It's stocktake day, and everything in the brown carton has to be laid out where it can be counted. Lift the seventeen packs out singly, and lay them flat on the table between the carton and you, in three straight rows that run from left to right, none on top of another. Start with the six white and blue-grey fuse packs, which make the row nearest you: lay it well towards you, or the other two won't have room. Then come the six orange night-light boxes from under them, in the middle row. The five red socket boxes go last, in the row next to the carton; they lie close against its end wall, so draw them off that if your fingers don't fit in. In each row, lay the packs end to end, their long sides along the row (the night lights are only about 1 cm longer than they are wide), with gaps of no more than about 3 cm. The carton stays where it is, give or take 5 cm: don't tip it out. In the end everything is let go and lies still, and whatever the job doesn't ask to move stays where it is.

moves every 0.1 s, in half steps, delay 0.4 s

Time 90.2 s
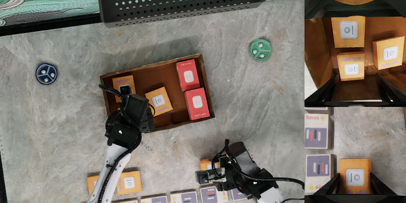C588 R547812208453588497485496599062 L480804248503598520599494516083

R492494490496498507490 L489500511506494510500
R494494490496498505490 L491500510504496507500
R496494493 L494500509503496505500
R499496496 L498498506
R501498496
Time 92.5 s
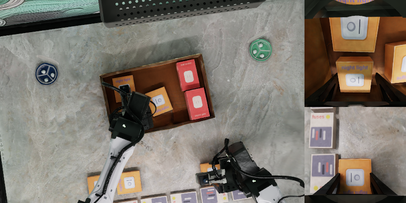C588 R547814205453588491484502599062 L478812248496599516598501519083

R499504504 L496500499
R499500504 L497500497
R497498503
R497496503
R494478500504500501500
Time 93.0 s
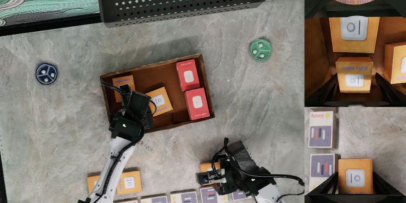C588 R547815205453588489484504599076 L478812248496599516598501520083

R491460495506500502500
R485438496506504502500 L498500499500500500466
R480422499504508501500 L498500499500500500466
R474432514500520500512 L500500500501502498482
R473450524497528497512 L502500499501502498488
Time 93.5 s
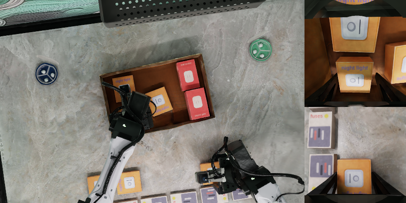C588 R547815205453588489484504599076 L478812248496599515598501520083

R474468534495536495507 L503476503507502496489
R471474546496540493500 L507452506512502495489
R474482549498540493500 L506422508521502493490
R476488549498538493500 L506394510525502490490
R479490546502536494500 L505382512530500489490
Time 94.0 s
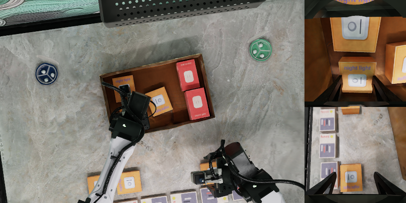C588 R540801208449586495490500600087 L478812248496599515598501520062

R473486553503536497500 L502380509530512488490
R470484558505536497500 L498388499528522489490
R473484553506532500500 L497412495523524492490
R470484558506534500500 L491418487521534491490
R467482561506536500500 L482420481521544491490
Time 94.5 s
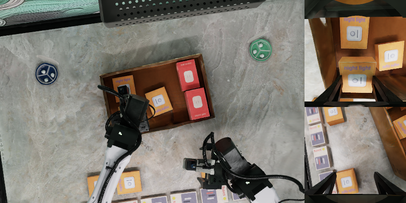C588 R535798215451587501509504599087 L478800249499597525598496519062

R460480572506540502500 L469432461516552494490
R457478575507542504500 L464440451513558497490
R459480576507544504500 L469460440508560502490
R459478576507544504500 L475480433500562506490
R457478575509544506500 L486500424495564511490
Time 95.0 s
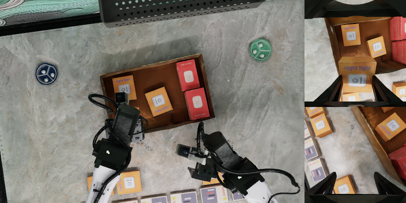C588 R530796223452587508526505596087 L475787245508594533600491502062

R459478576509546506500 L492510421494562513490
R459478576508546508500 L503514420496562514490
R458478580510546509500 L511514420499562512490
R458478580510546509500 L524516426501562511490
R458480580512546509500 L540518428504564509490
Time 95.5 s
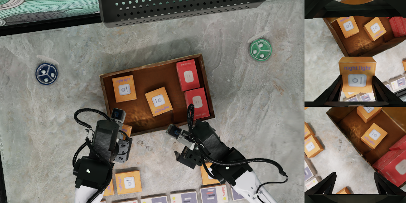C588 R522793235453586519547506588087 L469784233514595527595494470062

R456482579512546508500 L551520435506562508490
R458482580512546508500 L555520442509562505490
R458486580511546505500 L560516454512560503490
R462490579511546505500 L564516462514558502490
R468506572508548500500 L569516467515558498490
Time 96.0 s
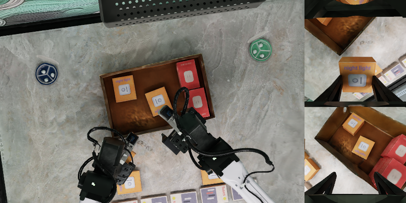C588 R514791246456585530565508575087 L472790218514598516579499439062

R474522564505548497500 L572516470515558498490
R486542550502548492500 L575514475514558495490
R496552538499544489500 L574512479512554493490
R505542526501536490500 L557512489510540492490
R509532521503530490500 L548520490506532493490
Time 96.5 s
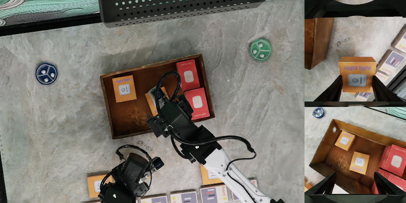C588 R505790259461582541580509559087 L484797206515598510551501414062

R510522517505524491500 L544522491504528495490
R506516516506520493500 L546520492502526494490
R504518516506516493500 L541518493502522494490
R505516514506514493500 L535512493502518492490
R505514514508512494500 L528512497502514492490
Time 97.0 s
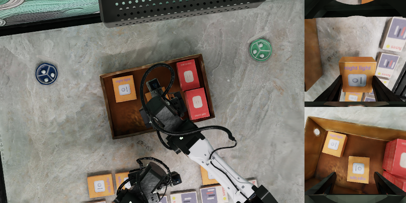C588 R504800262473586543590506544087 L495800202518598511526505404062

R503510513508510494500 L523514500502510492490
R503510513507510496500 L518518503500508494490
R503514513508510494500 L518520503500508494490
R503514513506508493500 L518518503500508494490
R503508513507508496500 L516512500500508494490
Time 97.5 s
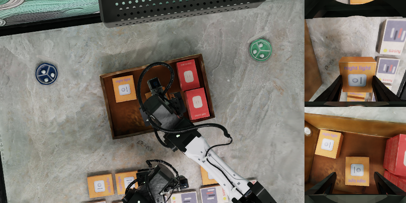C588 R504803263477588542592505539087 L500803202519598510517507402062

R501502513509508496500 L515506500500506494490
R501498513509508496500 L515502498500506494490
R501498513509508496500 L513502497500506494490
R501498513509508496500 L513502497498506493490
R501498513509506498500 L513502497498506493490
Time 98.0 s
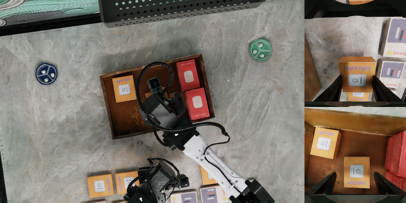C588 R504806263479589541592504538087 L501806202519598510516507401062

R499498510506504500500 L511502497499504496490
R499498510 L507502498
R498500506 L502500499
L503500497
hold
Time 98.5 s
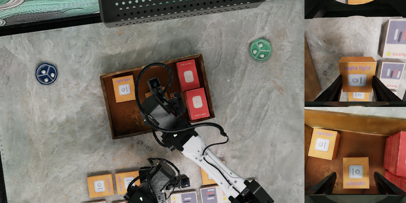C588 R505806263481588544593502536087 L502806203521597509514506401062

hold
hold
hold
hold
R501520496497498497500
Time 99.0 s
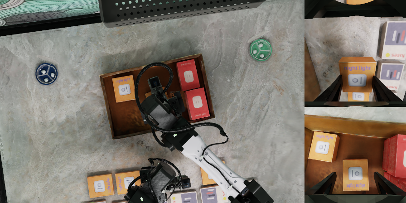C588 R504805264481587546594501535087 L503806202522597509513506401062

R502536492493494494500
R504544493492494492500
R505544491492496492500
R504526493493496496500
R502510494
R499500496 L496514499495500503490
R500500494 L493530494492500506490
R499500496 L490538491487500511490
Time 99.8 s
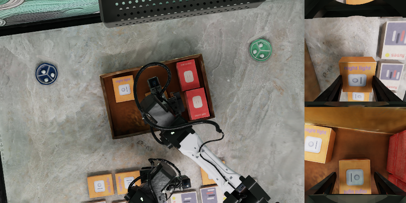C588 R505812264484589543593500536087 L503806202522597509513506401062

R501500496 L487540488484500512490
R501500496 L490530491487500509490
R501498496 L493520494492500506490
R501498496501498498462 L496508499
R502498499501500498462 L498504499
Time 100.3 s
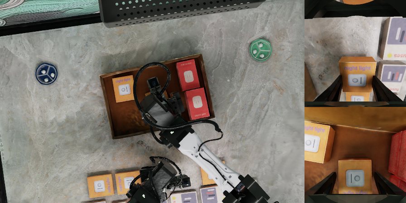C588 R505812264484589543593500536087 L502810201519598505513503401062

R502498499500500500481 L498504499
R502498499500500500486 L498504499
R502498499500500500486 L498504499
R501498498500500500487 L498504499
L498504499498500501522
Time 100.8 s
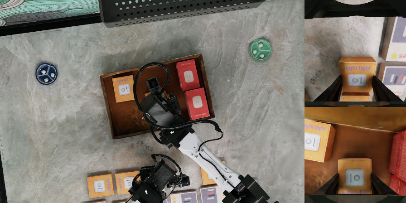C588 R505812263483589542593500538064 L501813200516599502513500401062

L498504499498500501522
L496504499498498501516
hold
L499494502
L499494502
R502474501503500503490 L499494502
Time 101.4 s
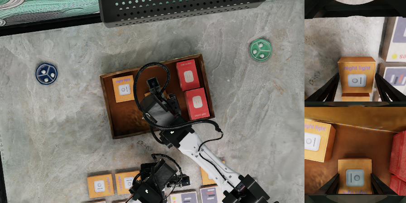C588 R505812263483589542593500538064 L501814200516599500513498401083

R499450502507500506490 L501494502
R501410502513500512490 L505470497503500497500
R501370504519500520490 L506446491505500495500
R512348503525490523490 L501414498506492493500
R520342501526478526490 L493392504506484493500
R536374497521468520490 L479406525502470492500
R546404500517464515490 L462432539500458492500
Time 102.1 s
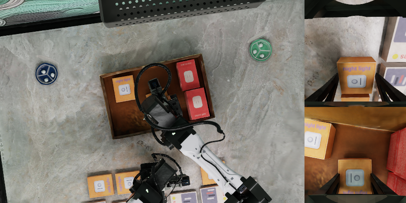C588 R506809262483589542593500538063 L501814200515599500513498401083

R553436496512460508490 L448460554498450493500
R553452488510458503490 L448470562498448491500
R555458482506454500490 L458470569501448488500
R557458480507454498490 L464472577504448486500
R561464475505454495490 L468482580506448487500
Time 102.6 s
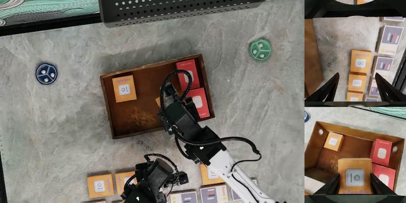C588 R515788259470583546587504549062 L498797205520598506526501404083

R565474468505454491490 L469490583505448489500
R564482463503452490490 L472496588508448488500
R564486462503452488490 L474494595510448486500
R565490458505452491490 L477494599512446487500
R566492456505452491490 L478494602514446485500
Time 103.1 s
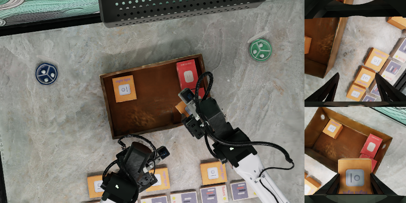C588 R531785256464585538574501568062 L488792218522596515556500417083

R563494451506452493490 L478496604516444486500
R559496452507452496490 L475498607518444488500
R556500447507452498490 L476498612519442491500
R552502446506450500490 L475498614521442491500
R545504440508450502490 L475500614522442494500
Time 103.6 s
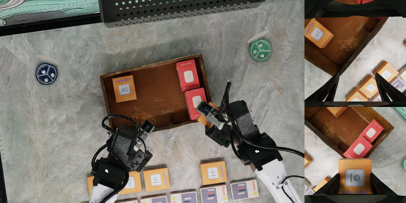C588 R547786249465589528555495583063 L482792232523594525579497439083

R540508436507450504490 L475502614522440494500
R530512427507450506490 L477504616522440496500
R522514425508450508490 L475506615521438498500
R509520422508450508490 L473508613520438501500
R501522419508450508490 L472512611520436503500
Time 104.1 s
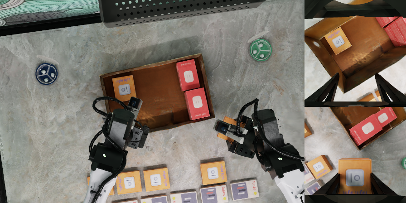C588 R561789239463591521533492594063 L479793248519591538594495466083

R495528426506452508490 L471524598515444504500
R495530434506456510490 L472532581511452507500
R494522455504468509490 L474530557507464506500
R496520470506476510490 L477528533504476507500
R496516484506482510490 L477524515500484506500
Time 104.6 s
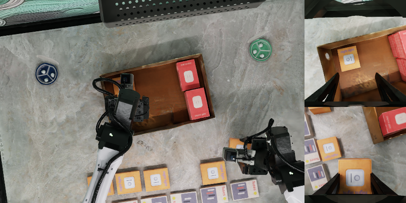C588 R566795224459591512506489599063 L477796266506587549600494498083

R499518487506486510490 L478522511500488506500
R498514491504488509490 L478524511500490508500
R495508495503490511490 L478524511500492508500
R495504496503492511490 L480516511502492507500
R495506496503494511490 L482510512502492507500
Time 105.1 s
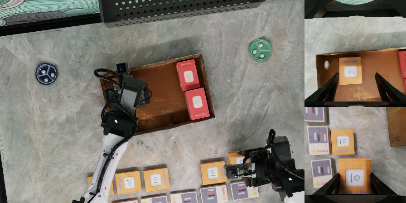C588 R568802215458591505489489599063 L476801273498587550599495513083

R495508495502496509490 L482508514504492507500
R495506496502496509490 L482508514504492507500
R495504496502498509490 L482508514505492505500
R494500500501498511490 L484506512503494505500
R492496500499498510490 L489502511503496503500
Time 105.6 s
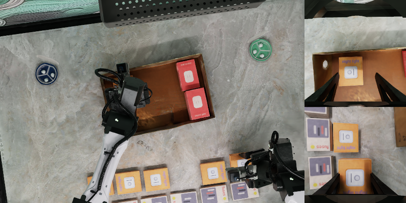C588 R570806213457590505485488598063 L476803273497587549599496514083

R489492501499498510490 L494498509
R487492501499498510490 L498496506
R487492501497500510490 L501496502
R487492501498500508490
R490494499498500508490
